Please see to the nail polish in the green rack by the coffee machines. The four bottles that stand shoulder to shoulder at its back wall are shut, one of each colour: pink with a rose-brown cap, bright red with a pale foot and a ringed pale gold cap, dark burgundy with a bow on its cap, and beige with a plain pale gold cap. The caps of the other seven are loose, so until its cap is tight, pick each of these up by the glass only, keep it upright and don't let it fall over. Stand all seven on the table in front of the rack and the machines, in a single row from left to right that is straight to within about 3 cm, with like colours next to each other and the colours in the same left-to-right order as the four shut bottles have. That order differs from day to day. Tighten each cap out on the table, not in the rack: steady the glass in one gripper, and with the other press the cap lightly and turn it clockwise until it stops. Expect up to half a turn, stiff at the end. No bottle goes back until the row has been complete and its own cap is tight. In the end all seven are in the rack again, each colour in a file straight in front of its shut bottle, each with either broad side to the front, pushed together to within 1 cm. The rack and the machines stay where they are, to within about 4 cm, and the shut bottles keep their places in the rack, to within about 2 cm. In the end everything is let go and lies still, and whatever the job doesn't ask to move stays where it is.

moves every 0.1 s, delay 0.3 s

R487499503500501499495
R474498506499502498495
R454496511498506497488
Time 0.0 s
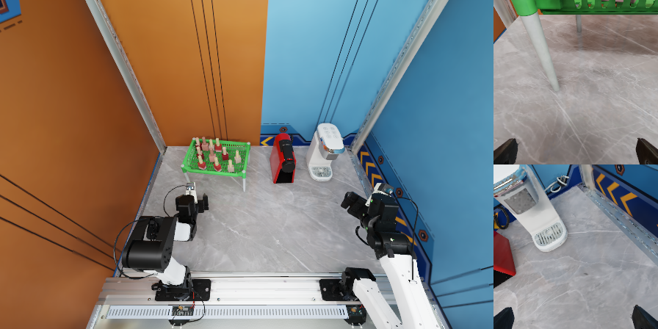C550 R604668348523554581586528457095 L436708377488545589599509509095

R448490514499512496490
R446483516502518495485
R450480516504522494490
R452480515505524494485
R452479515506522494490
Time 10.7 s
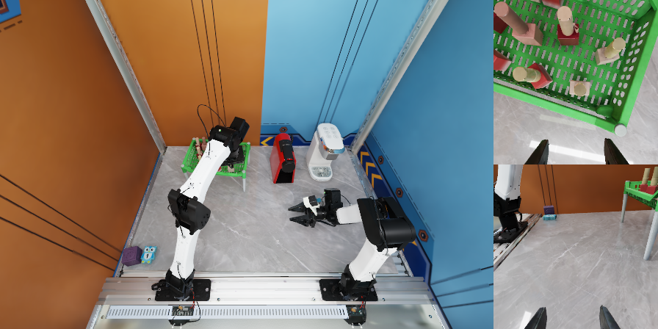C550 R542697347400509500500504600043 L481665392491591540598502518045

R500502499
R500502499
hold
hold
hold
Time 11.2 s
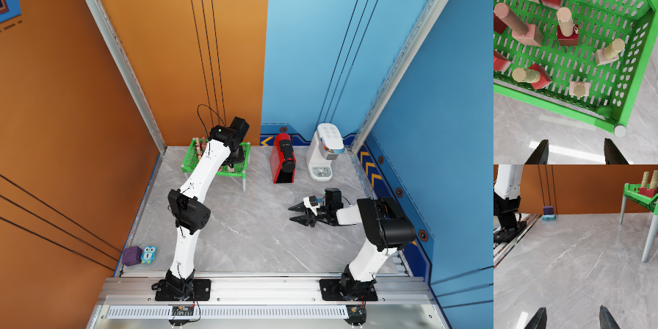C550 R542697347400508500501503600043 L481665392491591540598501518045

L500507506500501500500
L500516511500503500500
L499525517500505500500
L500529522501507500500
L502528524503507499500
L504528524504506498500
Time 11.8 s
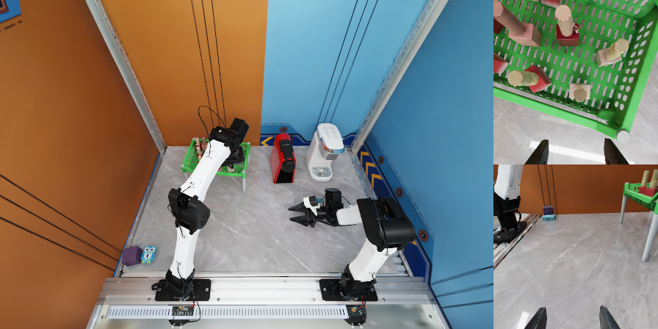C550 R542697347400508501501503600043 L480669393491592539598502517045

L505530522504504498500
L505530521504503498500
L505524518504502498500
L504519515504502498500
L504512512503502499500
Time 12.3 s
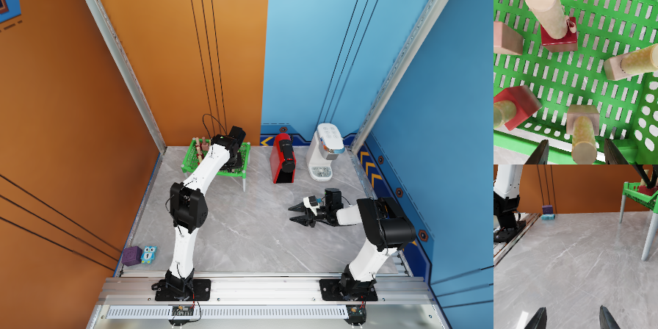C550 R542697347400509501501503600043 L479683399492592538599503513045

L504507508
L504502506
L503503504
L502504503500501500495
L502504502500501500495
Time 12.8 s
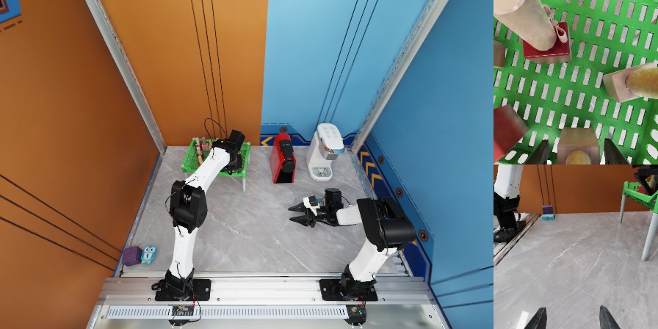C550 R542697347400509501501503600043 L479688403494591541599501512045

L502504502
L501504501
L501504500
L500504500
L500504500
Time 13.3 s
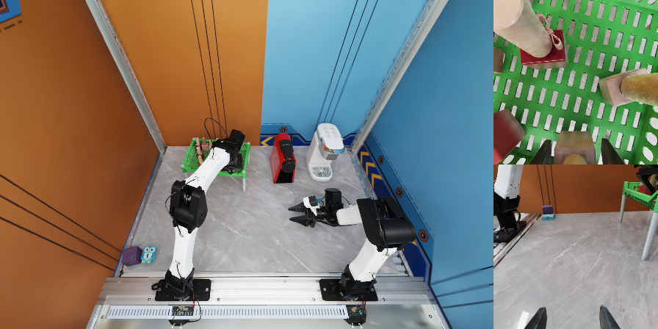C550 R542697347400509501501503600043 L480688403495591542599501511040

L500504500
L500502500
hold
hold
L500500500500500500460
L500500500500500500460
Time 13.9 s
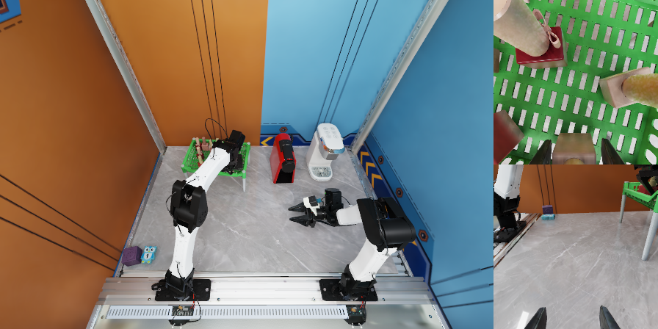C550 R542697347400509501501503600043 L480689404495591541599501510040

L500500499500500500472
L500500499500500500471
L500500500500500500471
L500488499
L500477499
L500461496
L499451492
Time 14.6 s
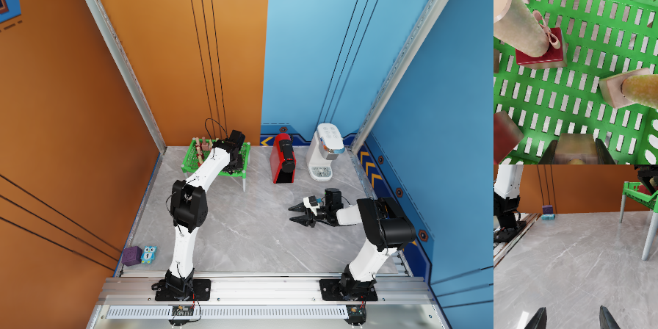C550 R542697347400509501501503600043 L480689404495591542599501510030

L498462474498502501490
L497478458496504502490
L496491448495505502490
L500486447499506500490
L504478452504505498490
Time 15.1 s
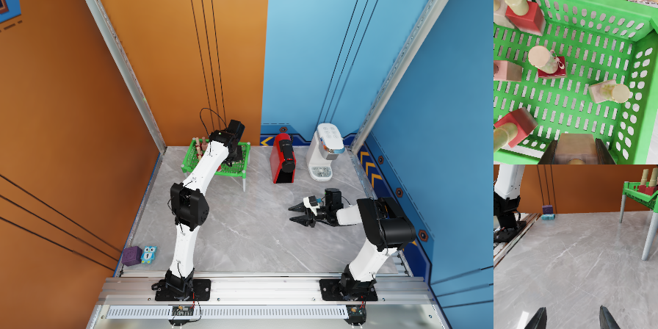C550 R542697347400509501501503600043 L480676403496590544599500510030

L505479455507505497490
L505482472507503497490
L505490474506502497490
L507496474506501497490
L506502463505500498490
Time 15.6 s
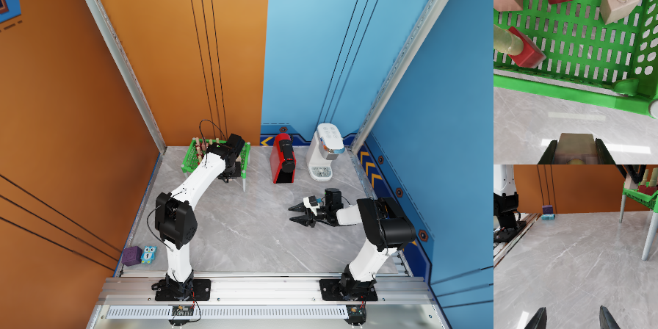C550 R542697347400509501501503600043 L479678382495593536600504503030

L506494474506499497490
L505492476508498497490
L504495475508498497490
L502503466506498498490
L503497476506498498490
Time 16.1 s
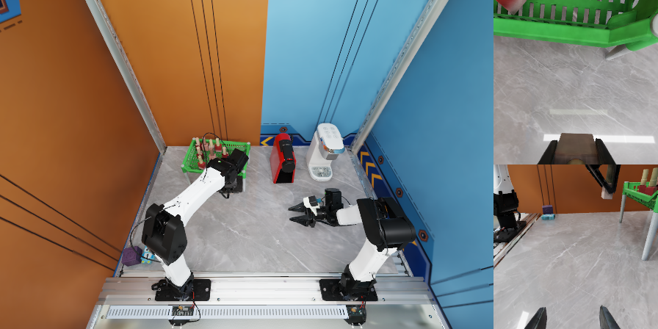C550 R542697347400509501501503600043 L481683369498593536600503498030

L503500480507498497490
L503507480507497497490
L501514474506497498490
L503520480506498498490
L503523490506497497490
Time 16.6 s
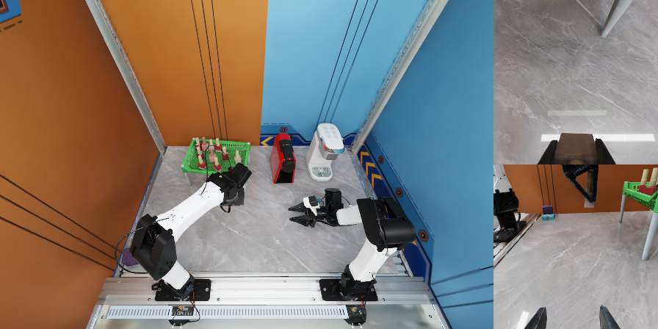C550 R542697347400509501501503600043 L482688357499593537600503497030

L502522498507496497490
L503524503507496497490
L503525507507497496490
L504525507506498497490
L504524507505498498490
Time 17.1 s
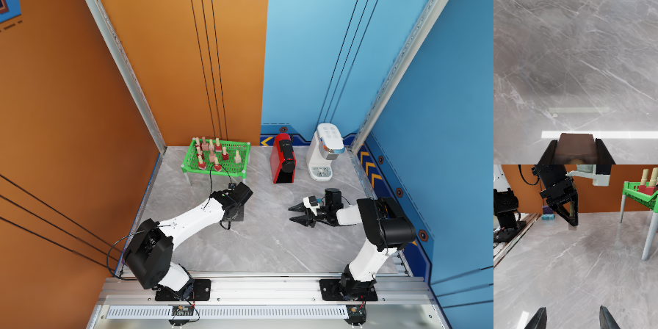C550 R542697347400509501501503600043 L482701348497593536600504496030

L504519508505498498490
L503515508506498498490
L503511507505498498490
L502509506505498499490
L502506505504498499490
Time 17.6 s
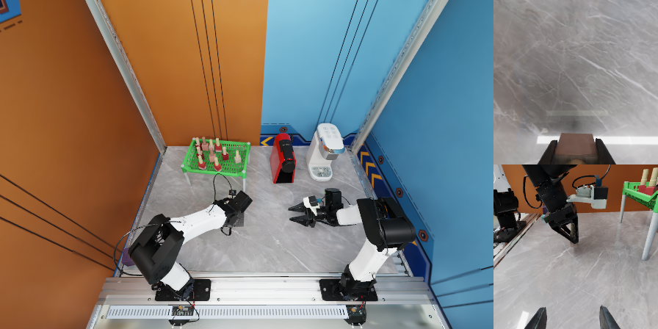C550 R542697347400509501501503600043 L482713348498593538600503497030

L500505504504498499490
L500505503503498500490
L499506502503498500490
L499507502502498500490
L498505500
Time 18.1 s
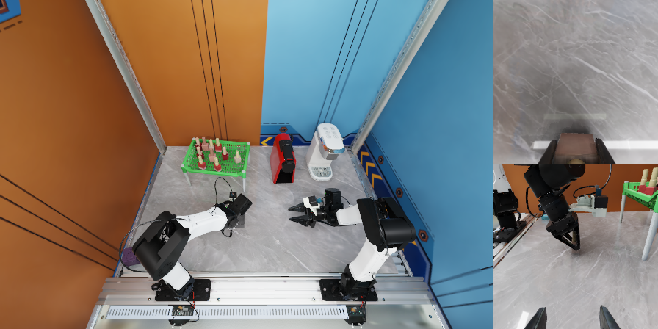C550 R542697347400509501501503600043 L483718349500592540600501497030

L497505498
L497505496
L496505496
L496506496
L496505496
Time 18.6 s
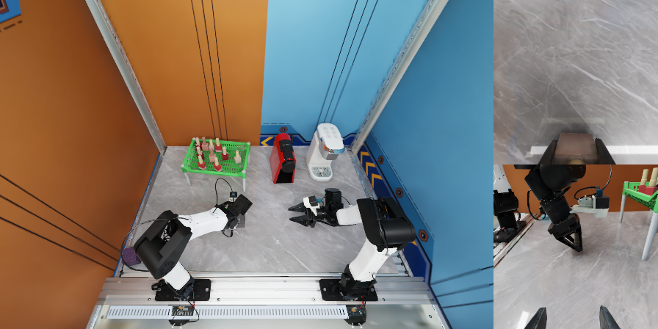C550 R542697347400509501501503600043 L484718351501590543600500498030

L496505495
L496505495
L496505495
L496505495498499502514
L496505495498499502510
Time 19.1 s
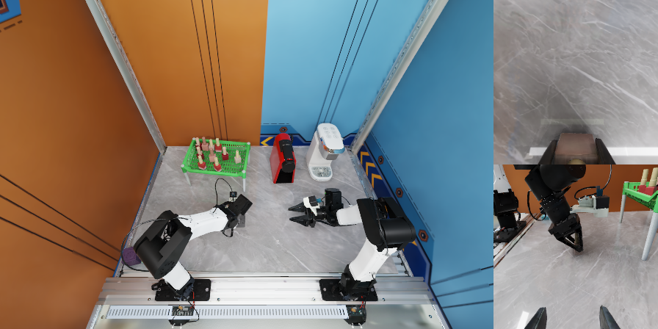C550 R542697347400509501501503600043 L484718351501590543600500499030

L496505495498500502508
hold
L502495502
L502495502
L502495502
L502481502
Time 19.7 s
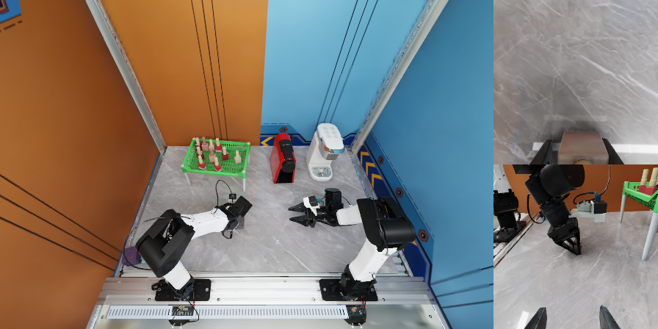C550 R542697347400509501501503600043 L482721350498591541600502499039

L502468502
L503447503
L503433504503500498500
L497428505501502499500
L490430505499503501500
L478437515497508503500
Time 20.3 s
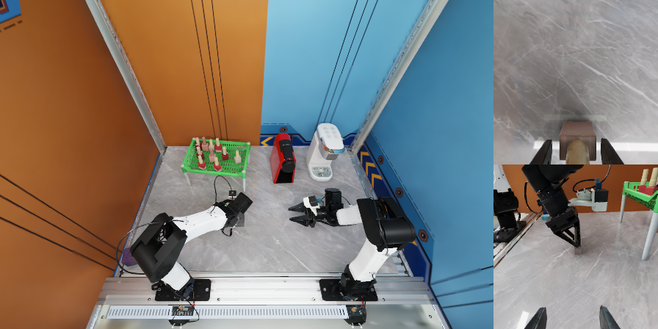C550 R542697347400509501501503600043 L483712350499591542600501499039

L467442525496513504500
L460447533495517503506
L462449535495522503505
L463461540495525503505
L463472544494526503500
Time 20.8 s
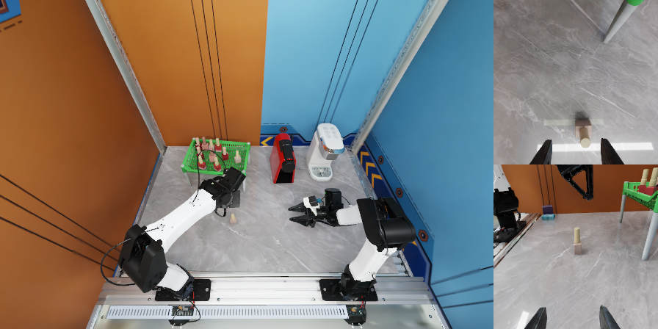C550 R542697347400509501501503600043 L480686357502590544600499497039

L461487547494525502500
L460495551495524501500
L460502552497523500500
L460504554498522499500
L468504546499519498500
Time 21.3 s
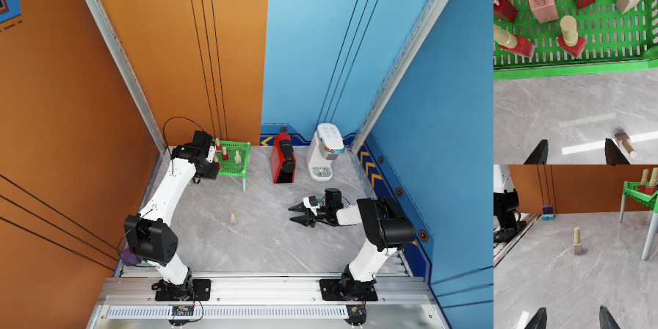C550 R542697347400509501501503600043 L460668377507591541598502480046

L475503537499516498500
L490503518499513498500
L499501506499510498500
L504501498499507497500
L503499501500504497500
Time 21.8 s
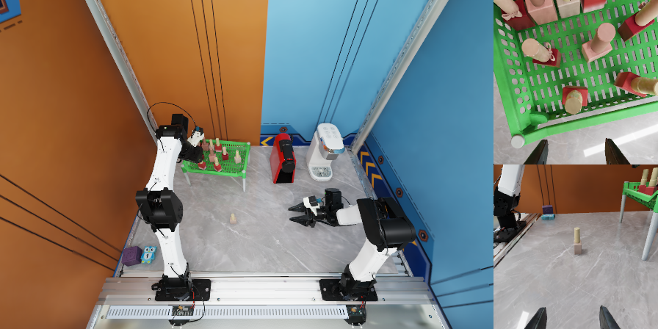C550 R542697347400509501501503600043 L442669399512593536593502463046

L502499504501503497500
L502499505502502497500
L501500505502502498500
L499502504
L499502504
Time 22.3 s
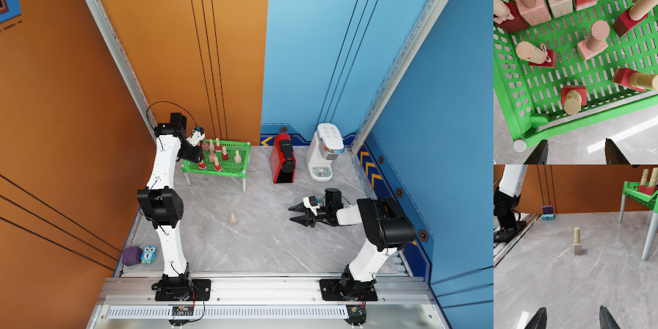C550 R542697347400509501501503600043 L442669399516593533590501456046

L499502504
L500502503
L500502502
hold
hold
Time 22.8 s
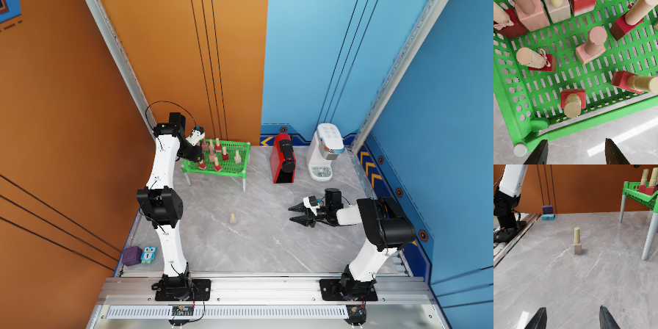C550 R542697347400509501501503600043 L442669400518592534589500455046

hold
hold
hold
hold
hold
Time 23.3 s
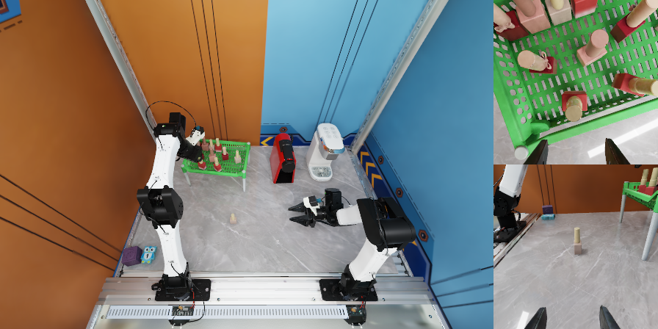C550 R542697347400509501501503600043 L442669401518592534589500455046

L501508503
L502516507
L504526511
L505530515
L506532517
L506530518503500500500
L507522517504500500500
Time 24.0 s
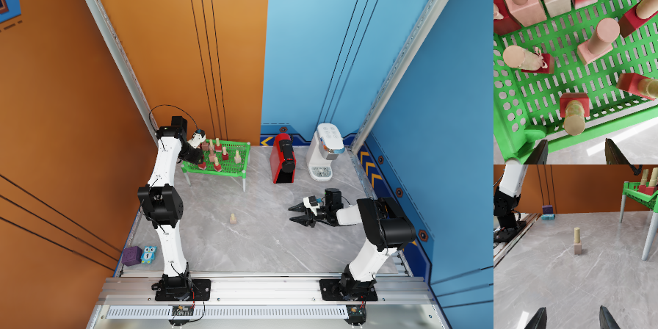C550 R542697347400509501501503600042 L442674401518593532589499455046

L506516515504500500500
L505507510503499500500
L504501508
L503499505
L503499503
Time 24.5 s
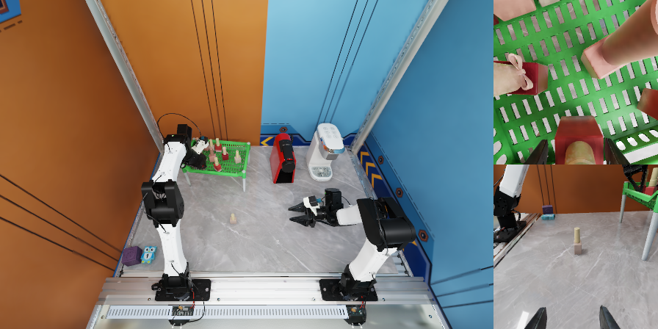C550 R542697347400509501501503600042 L443687405518593531589498454046

L503499502
L503499502
L503499502
L501499501
L500498501
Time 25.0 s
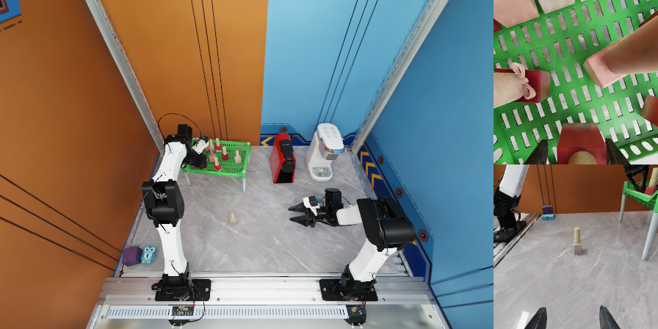C550 R542697347400509501501503600042 L444688406518593533589499455046

L499497501501500501494
L499497501501500501494
L499497501
L500497501
L500497501
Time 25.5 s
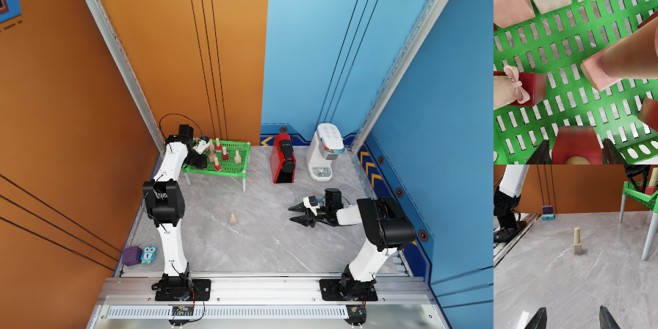C550 R542697347400509501501503600042 L444688406518593533589499455042

L500497501
L500498501501500500460
L500499500501500500460
L500499500500500500468
L500499500500500500468
L500499499500500500468
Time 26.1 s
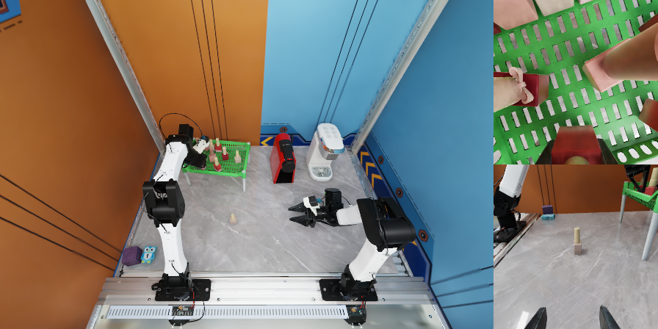C550 R542697347400509501501503600042 L444688407517593533589500455033

L500487499
L500474499
L504460495500499500490
L508456488498497500490
L518474474494493499490
L525493464492489499490
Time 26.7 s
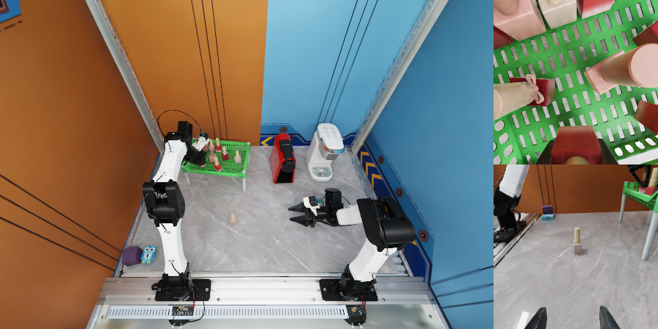C550 R542697347400509501501503600042 L444682409517591537589501455033

L529505456491485499490
L519496466496487500490
L517483475503486500490
L518482478506484500490
L522489472504483500490
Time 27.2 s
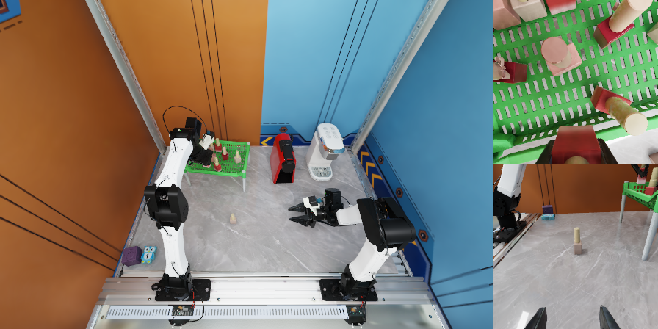C550 R542697347400509501501503600042 L454676399514594531592499462033

L519491478504486500490
L520492479504487499490
L520495478504487499490
L521498473503486500490
L517495479504489500490
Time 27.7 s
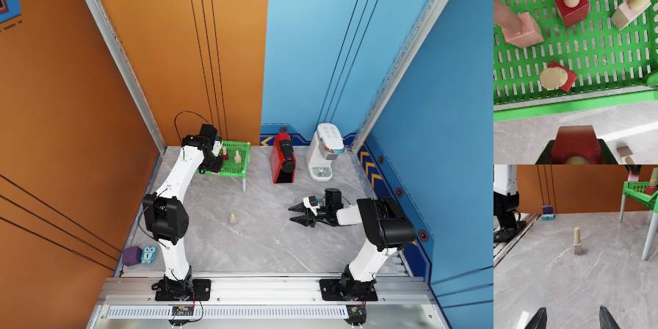C550 R542697347400509501501503600042 L465674388509594534596500473033

L519496480504490500490
L519499479504491500490
L522503475503491500490
L517500479503493500490
L518500480504493499490
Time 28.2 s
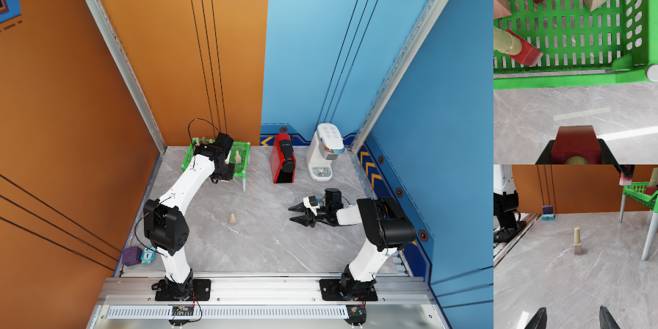C550 R542697347400509501501503600042 L475676380506594535598500482033

L518500479504492499490
L521503475504491500490
L517501480503493500490
L517501480503493500490
L517502480503492500490
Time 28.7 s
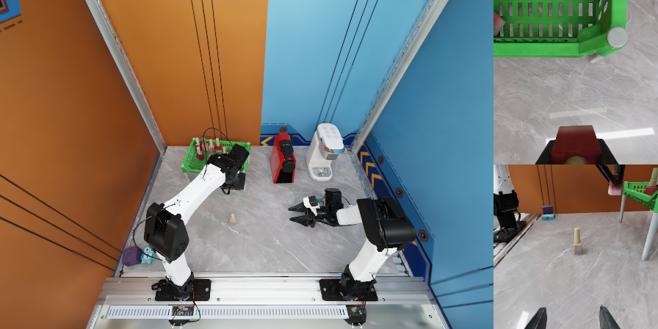C550 R542697347400509501501503600042 L485679371504594535599501487033

L520505476503491500490
L515504479503493500490
L514508480503492501490
L515511481503492501490
L519514479503492501490
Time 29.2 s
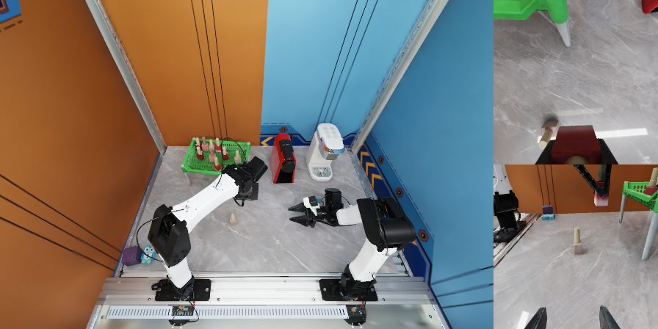C550 R542697347400509501501503600042 L497682361503593536599501490033

L513513484502493502490
L507525490501493503490
L501537494501493503490
L500543494501494504490
L500546497501496503490
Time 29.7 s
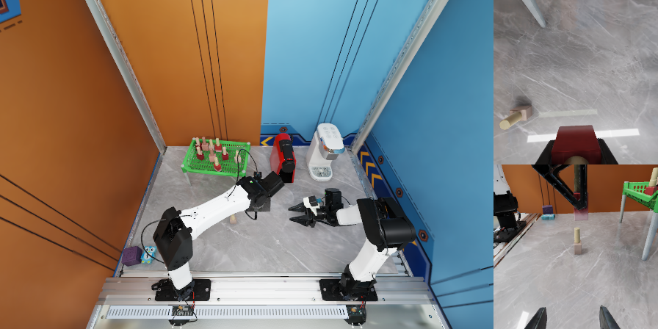C550 R542697347400509501501503600042 L509685351504592538600498493033

L501544501502497501490
L498541505503497501490
L497537505503497501490
L498531506503498501490
L497525505503498501490
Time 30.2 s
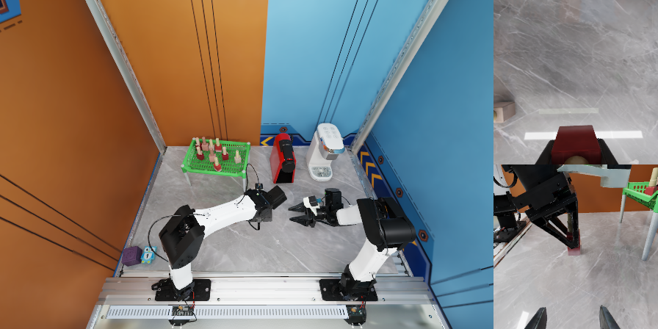C550 R542697347400509501501503600042 L510701347501593537600501497033

L496521505502498501490
L494519504502498502490
L493517503502498503490
L492516501501498503490
L491515501501498504490
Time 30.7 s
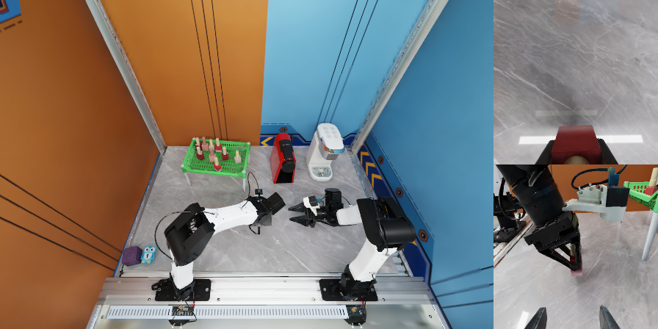C550 R542697347400509501501503600042 L511711348502593538600499497033

L491515501501498504490
L491516501501499504490
L490514500500499504490
L489511500500498504490
L490508500500499504490
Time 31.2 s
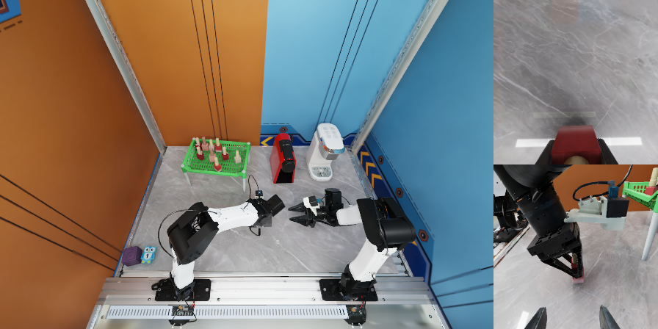C550 R542697347400509501501503600042 L511715349503592539600498498033

L490508500500499504490
L490508499500499504490
L489508499500499505490
L490507499500499504490
L492504500500499503490
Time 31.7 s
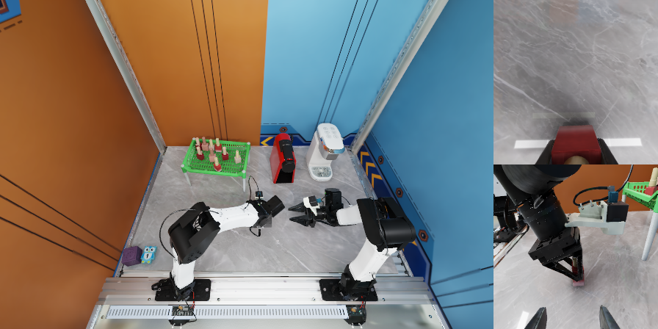C550 R542697347400509501501503600042 L512716349503592539600498498033

L494504499
L494504498
L494504498
L495504498
L495504498
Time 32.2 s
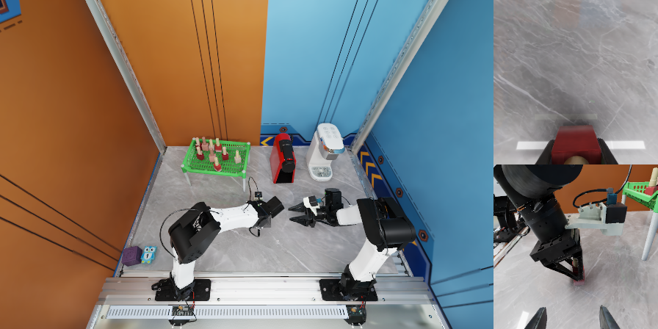C550 R542697347400509501501503600042 L511717349501592540600499498033

L496504498
L496504498499500502514
L496504498499500502509
L496504498499500502508
L501497501
L506492503502500497500
L506492503502500497500
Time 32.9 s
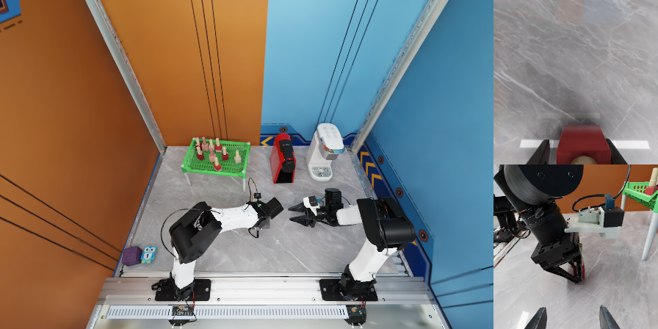C550 R542697347400509501501503600042 L508720348498592538600503498042

L506492503502500497500
L506480503501500497500
L506468503501500497500
L506449503502500497500
L503436501501500497500
L498429502501502498500
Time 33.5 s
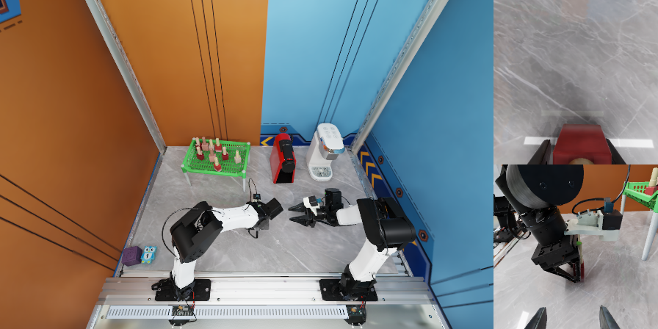C550 R542697347400509501501503600042 L508719348497593538600504498042

L492430501500503500500
L478437509499511502500
L467443517498519503500
L459447524498526503500
L460447528498532501500
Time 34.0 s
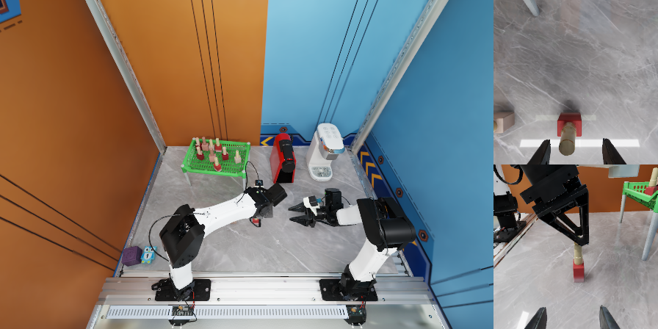C550 R542697347400509501501503600042 L510695352502591542600499498042

L463451530499536500504
L465457531499538500500
L463468533500537499500
L464477535500537499500
L464494539498535500500
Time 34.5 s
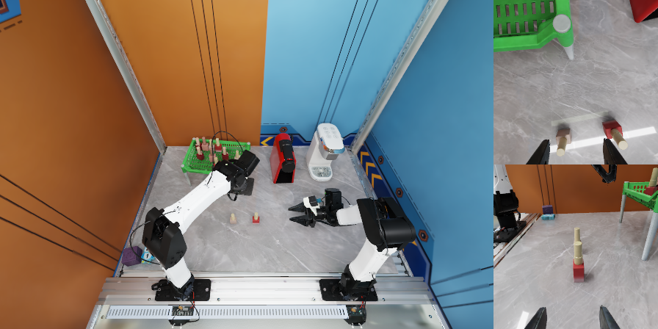C550 R542697347400509501501503600042 L491675367509591540597501476044

L466504541497533499500
L466508541498531498500
L466506540499530497500
L475502532500527496500
L483501524500524496500
